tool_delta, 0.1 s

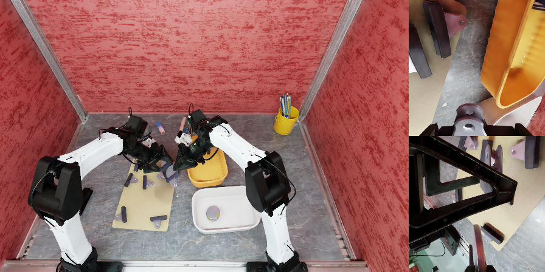R -95 723 443, -67 71 -23, 67 71 23, 7. L -153 770 485, 60 80 6, 75 -59 30, 59. Camera 888, 0 77 63, 100 0 0

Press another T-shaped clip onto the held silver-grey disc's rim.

R499508507497500500493 L495522487492503505459
